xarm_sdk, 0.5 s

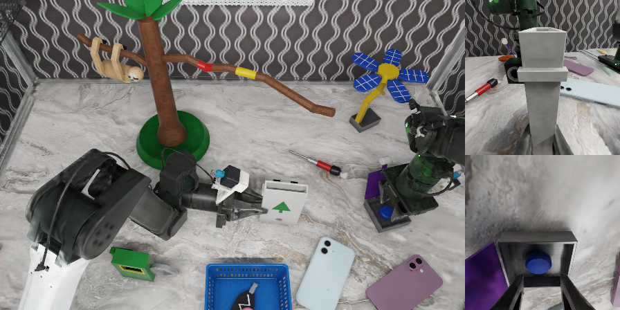R 333 -336 38, -4 6 -100, -96 -27 2, 39. L 329 -62 59, -12 -99 -7, -99 12 -1, 20. Camera 0 4 714, 57 0 -82, 0 -100 1
right.set_servo_cartesian([332.9, -335.6, 37.8, 178.8, 3.7, -74.2])
right.set_gripper_position(356)
left.set_servo_cartesian([328.9, -61.7, 58.6, -174.4, -85.7, -102.4])
left.set_gripper_position(182)

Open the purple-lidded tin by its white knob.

right.set_servo_cartesian([337.4, -337.5, 21.8, 180.0, 3.0, -74.1])
right.set_gripper_position(365)
left.set_servo_cartesian([328.8, -61.8, 58.8, -173.3, -85.7, -103.5])
left.set_gripper_position(1)
